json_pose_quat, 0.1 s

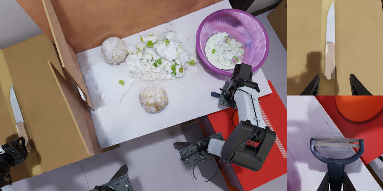R 172 -415 34, -2 -14 -99, -73 68 -8, 23. L 310 402 255, 58 -5 -82, 1 -100 7, 54. Camera 151 -2 999, 18 -8 -98, -40 -92 0
{"right": {"position": [0.172, -0.415, 0.034], "rotation": [0.040, 0.397, -0.915, 0.060], "gripper": 0.023}, "left": {"position": [0.310, 0.402, 0.255], "rotation": [0.030, 0.953, 0.014, 0.302], "gripper": 0.054}}

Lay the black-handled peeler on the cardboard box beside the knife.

{"right": {"position": [0.181, -0.389, 0.104], "rotation": [-0.020, 0.435, -0.897, 0.073], "gripper": 0.000}, "left": {"position": [0.307, 0.356, 0.307], "rotation": [0.105, 0.934, 0.045, 0.339]}}
